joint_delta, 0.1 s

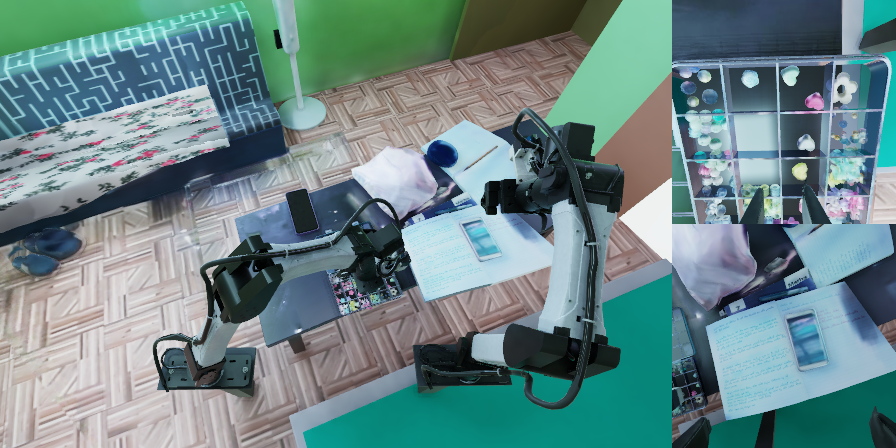R joints -14 78 100 -84 -5 -12, 277 -359 315, 48 -1 -88, 0 -100 2, 92. L joints -61 122 93 -50 3 13, 214 -87 39, 6 -19 -98, -96 -28 -1, 21. Camera -140 1 926, 51 0 -86, -1 -100 0

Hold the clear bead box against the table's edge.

L501512501501496492499
